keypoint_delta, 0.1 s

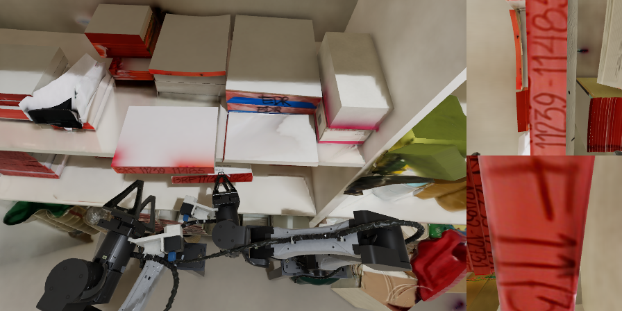R -25 617 267, -16 3 99, 7 -100 4, 35. L -175 479 174, 28 1 96, 0 100 -1, 82. Camera 887, 1 87 48, 100 -1 0

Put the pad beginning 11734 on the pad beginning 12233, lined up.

R485508535510461503503530499 L500500500500505500500496500
